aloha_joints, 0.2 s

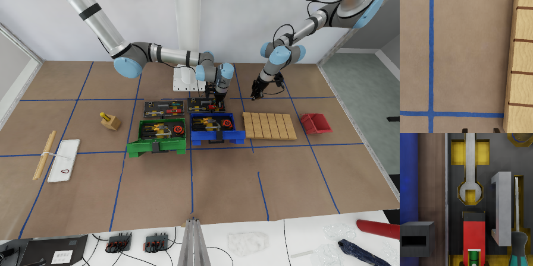R joints 13 -22 63 -88 99 171, 292 190 31, 0 1 -100, -100 1 0, 24. L joints -33 -80 -126 -105 -113 -157, 291 419 124, 0 0 -100, 100 0 0, 31. Camera 856 -3 807, -42 7 -91, 6 100 5
[-0.573, -1.394, -2.205, -1.836, -1.975, -2.734, 0.35, 0.233, -0.377, 1.099, -1.539, 1.730, 2.988, 0.27]

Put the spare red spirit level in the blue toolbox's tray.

[-0.573, -1.394, -2.205, -1.836, -1.975, -2.734, 0.35, 0.231, -0.372, 1.085, -1.526, 1.728, 2.990, 0.00]
